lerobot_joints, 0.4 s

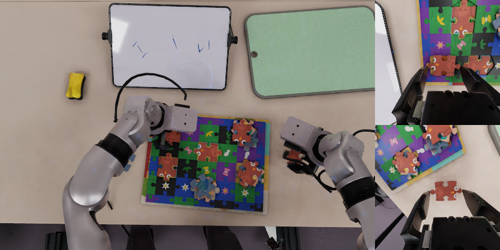R joints -75 -80 77 7 41 38 55, 285 -249 46, 13 25 -96, 85 -52 -2, 67. L joints -89 32 -85 40 -28 20 -68, 343 44 31, -4 -28 -96, -99 12 0, 68. Camera 151 -1 859, 24 0 -97, -2 -100 -1
{"right_j1.pos": -75.3, "right_j2.pos": -79.6, "right_j3.pos": 77.4, "right_j4.pos": 7.4, "right_j5.pos": 41.4, "right_j6.pos": 38.1, "right_j7.pos": 54.8, "right_grip.pos": 78, "left_j1.pos": -89.0, "left_j2.pos": 32.3, "left_j3.pos": -84.9, "left_j4.pos": 40.5, "left_j5.pos": -28.4, "left_j6.pos": 19.9, "left_j7.pos": -68.3, "left_grip.pos": 78}

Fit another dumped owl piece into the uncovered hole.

{"right_j1.pos": -75.3, "right_j2.pos": -79.6, "right_j3.pos": 77.4, "right_j4.pos": 7.4, "right_j5.pos": 41.4, "right_j6.pos": 38.1, "right_j7.pos": 54.8, "right_grip.pos": 71, "left_j1.pos": -88.8, "left_j2.pos": 30.9, "left_j3.pos": -84.9, "left_j4.pos": 44.8, "left_j5.pos": -28.3, "left_j6.pos": 18.5, "left_j7.pos": -69.0, "left_grip.pos": 71}
